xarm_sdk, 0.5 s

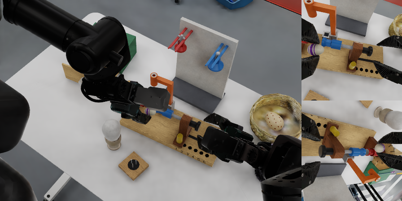R 528 -138 109, 31 75 -59, 81 12 57, 43. L 468 8 143, 48 -13 -87, -85 -31 -42, 24. Camera 18 -325 967, 47 34 -81, 59 -81 0
right.set_servo_cartesian([527.8, -137.6, 109.3, 135.7, -34.8, 127.4])
right.set_gripper_position(387)
left.set_servo_cartesian([468.2, 8.1, 143.1, -154.0, -15.0, -76.9])
left.set_gripper_position(221)

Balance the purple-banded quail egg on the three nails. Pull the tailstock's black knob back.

right.set_servo_cartesian([510.8, -152.1, 134.6, 143.1, -37.6, 110.6])
right.set_gripper_position(270)
left.set_servo_cartesian([413.4, 3.1, 127.2, -152.5, -35.2, -72.0])
left.set_gripper_position(164)
